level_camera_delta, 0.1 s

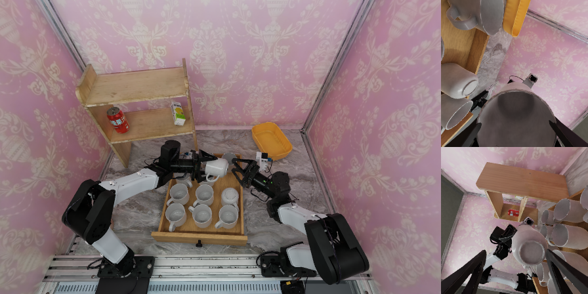R 54 648 432, -81 -7 58, 3 99 16, 94. L -34 676 450, 96 26 14, 17 -89 43, 74. Camera 890, 0 77 63, 100 1 0

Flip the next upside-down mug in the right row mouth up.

R524527486492494488501 L491511496508504518488
